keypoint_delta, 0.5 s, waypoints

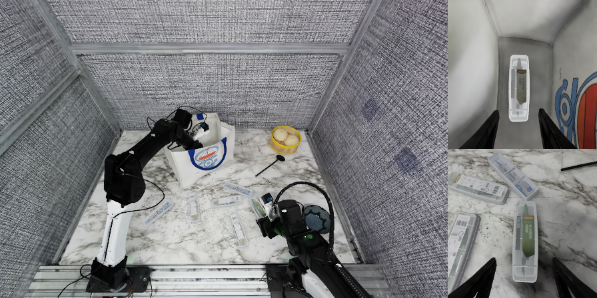R 169 749 260, -30 77 56, 89 1 45, 74. L -125 684 569, 40 87 29, 64 -4 -77, 52. Camera 795, 0 77 64, 100 0 0

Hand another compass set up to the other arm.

R500536504512503512507496502 L498506500503500494496503500
